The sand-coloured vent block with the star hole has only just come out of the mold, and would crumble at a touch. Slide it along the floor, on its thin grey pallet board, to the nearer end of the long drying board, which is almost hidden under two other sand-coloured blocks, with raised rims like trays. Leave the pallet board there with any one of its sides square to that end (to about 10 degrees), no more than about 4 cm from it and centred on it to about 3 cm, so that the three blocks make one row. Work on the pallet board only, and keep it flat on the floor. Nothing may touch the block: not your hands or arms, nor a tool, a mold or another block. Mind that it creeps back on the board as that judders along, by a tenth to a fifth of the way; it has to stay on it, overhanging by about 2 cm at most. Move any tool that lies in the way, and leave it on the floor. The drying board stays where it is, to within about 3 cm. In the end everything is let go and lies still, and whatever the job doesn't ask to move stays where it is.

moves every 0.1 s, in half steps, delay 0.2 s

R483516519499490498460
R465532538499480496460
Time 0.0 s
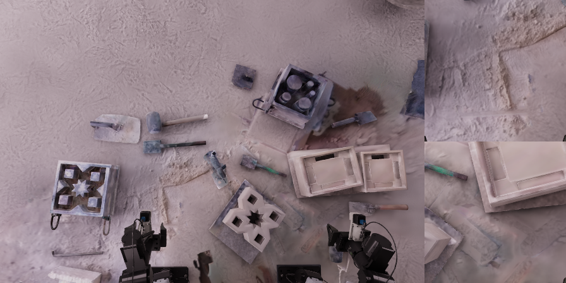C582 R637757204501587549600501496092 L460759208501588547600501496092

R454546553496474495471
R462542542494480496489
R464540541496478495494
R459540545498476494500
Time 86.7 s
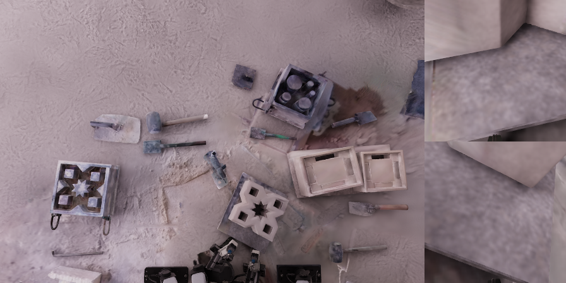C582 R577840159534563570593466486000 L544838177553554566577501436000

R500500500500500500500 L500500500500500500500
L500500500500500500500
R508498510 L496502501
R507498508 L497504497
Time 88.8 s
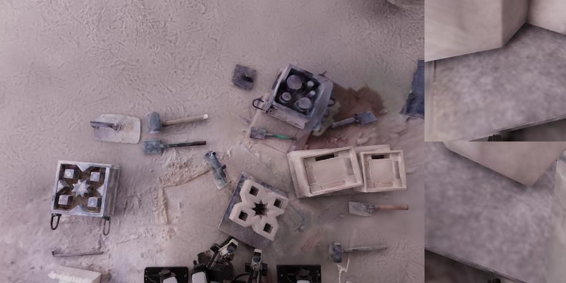C582 R578839160531565569594470487000 L544838178553553566578501437000

R497504510509498501500 L500502496499506503500
R493506515515496501500 L507500495500512504500
R507504542526498497500 L511500507499508503500
R521502569537500491500 L515500518501504502500
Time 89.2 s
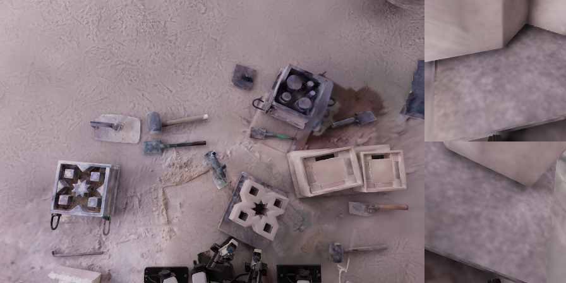C582 R578839160531565569594469487000 L544838178553553566578501437000

R559474585541496478500 L529466549507492491500
R590446601545492466500 L543432582514482480500
R590446601547488459500 L552410602519474470500
R588448600550486452500 L563392620524464461500
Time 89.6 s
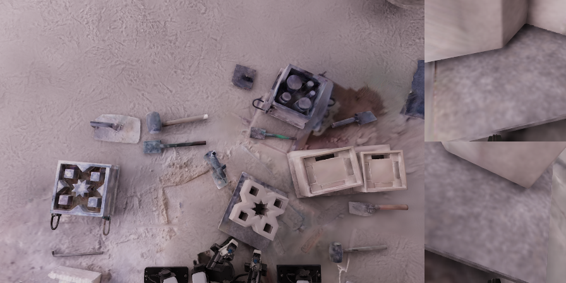C582 R578839160532562571594469485000 L544838178553553566577501437000

R500500500500500500500 L500500500500500500500
R500500500500500500500 L500500500
R501502502 L503504503
L503506501
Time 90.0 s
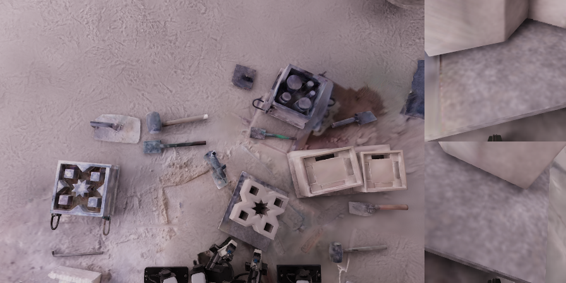C582 R579840161533561572593467485000 L543838177552553567578502437000

L502506499
L502506499
R500502504503496508500 L507504502497504503500
R498504507507488514500 L513502501497506503500
R496504508510482522500 L518500502497508503500
R495502510515478524500 L524498502496512501500
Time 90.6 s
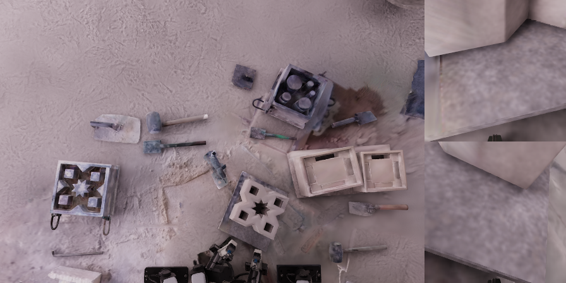C582 R579840161532561573594468485000 L543838177552553567578502437000

R508498533522488513500 L529498515496506501500
R522494554529498502500 L534500528497502499500
R555466575537498484500 L543464559506490487500
R590440599547494472500 L553430591513480478500
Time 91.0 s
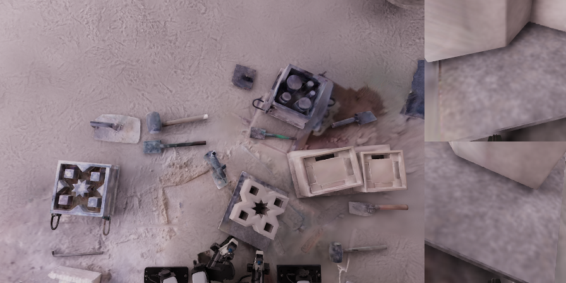C582 R579840161520561577597479491000 L544838178552554566578502437000

R598432605556490462500 L560410610519470470500
R596434603556490460500 L559414608520470467500
R500500500500500500500 L500500500500500500500
R500500500500500500500 L500500500500500500500
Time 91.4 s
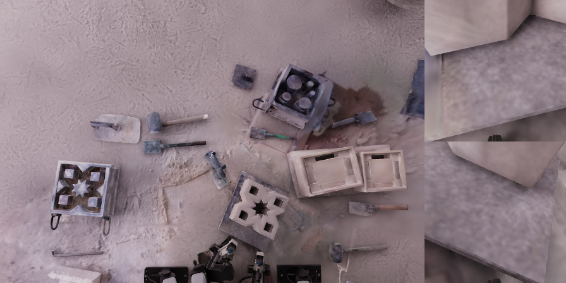C582 R580839160522560577597476491000 L543838178550555566578504438000

R503500503 L505498507
L504500500
R494502496
R494502496
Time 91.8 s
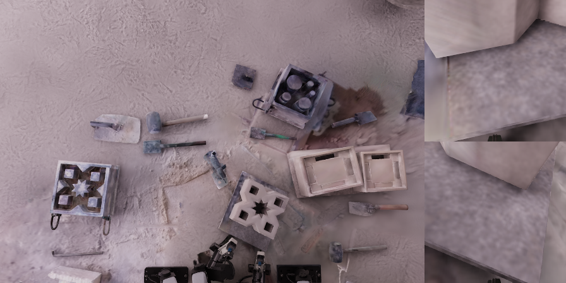C582 R581840160523559577596475490000 L543838179549555568580503440000

R494502496
R490504502503494508500 L511496496499510498500
R486506507506490515500 L519494493500518496500
R498502530514494510500 L523494511500512496500
R512492551522502501500 L527496526499506496500
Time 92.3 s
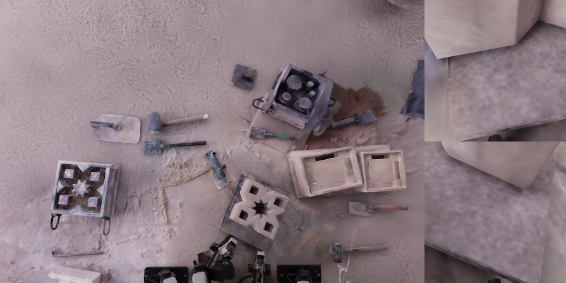C582 R580840161521559578597477491000 L543838179550554568580503440000

R546462568531500486500 L552458549506498481500
R580434590542496474500 L575420570512490468500
R583428593551492464500 L589398585515488458500
R500500500500500500500 L500500500500500500500
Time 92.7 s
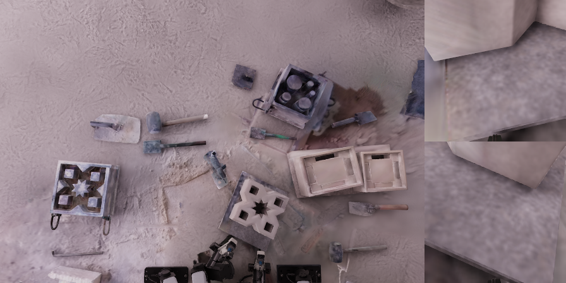C582 R580841161517560578598481493000 L543838179551554567579502438000

R500500500500500500500 L500500500500500500500
R499500496 L498506494
R496500495 L497506492
R496500495 L498504494
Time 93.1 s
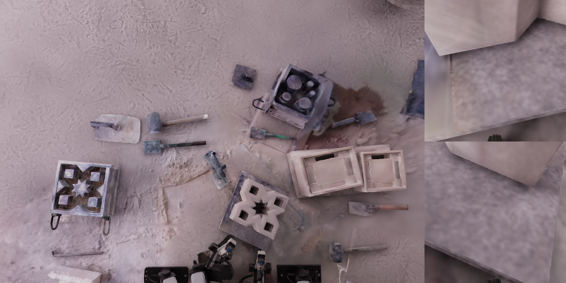C582 R580841161518560578598481493000 L542838179550553568579503439000

R493494498499500503500 L511500494496510501500
R491486503501500504500 L523494494496516500500
R501488525511502502500 L531496508497512497500
R512490549521506499500 L537498525496506495500
R547462570531502486500 L556462543503498484500
R500500500500500500500 L500500500500500500500
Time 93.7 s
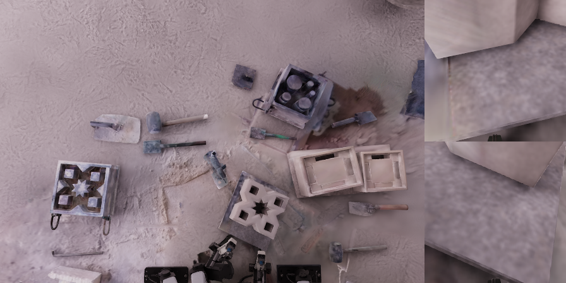C582 R580841161518560578598481493000 L542838179551554567578503438000

R500500500500500500500
R496504500 L495508498
R498504501 L497508497
L497508497
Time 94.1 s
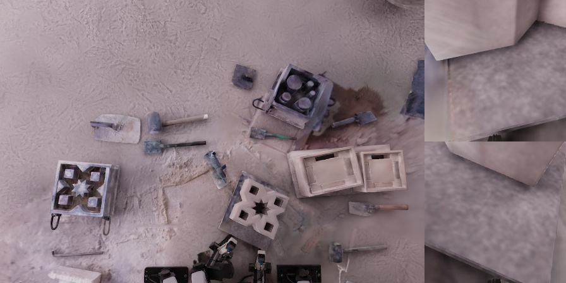C582 R580841161518561578598481493000 L543838180551554567578503438000

L495506498
L497506497
L497508497
R493496505504500499500 L504504492496508501500
R488488509506500500500 L510500488496514500500
R498488530516504498500 L517500505496508500500
R509490552526508497500 L523502521495504498500
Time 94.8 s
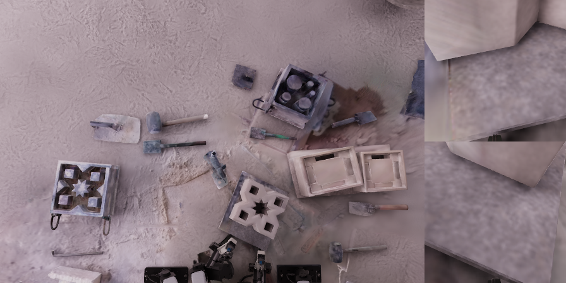C582 R580841161518559578598480493000 L543838180551553568579503438000

R544462573535502485500 L548464544503498484500
R581434592543498471500 L571426566508492469500
R579430592549494465500 L587406579513490461500
R576432591551492464500 L584408578513488461500
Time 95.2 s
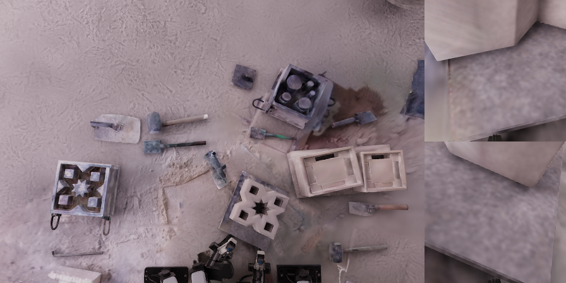C582 R580841161520559578597479491000 L543838180551553567578503438000

R500500500500500500500 L500500500500500500500
L500500500500500500500
R492500496 L500498504
R497500497 L496502501
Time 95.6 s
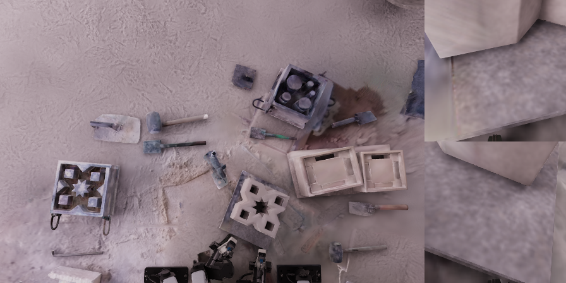C582 R582842162522560577597478489000 L543838180551553567579502439000

R497500497 L497502499
R497500499 L497502497
R495500498 L497502497
R491492503506494504500 L508498493498506501500
